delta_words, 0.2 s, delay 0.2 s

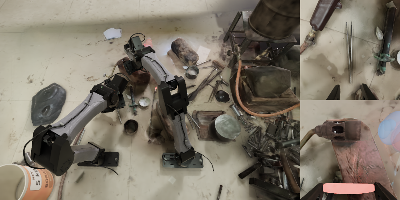R -92 727 589, -32 86 40, 83 5 56, 75. L -174 741 358, -11 94 31, 95 1 32, 34. Camera 867, 1 89 46, 100 -1 0

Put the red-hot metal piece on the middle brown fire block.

R right 43 up 37 near 45 tipaway 3 ccw 1 close 41 L right 0 open 1
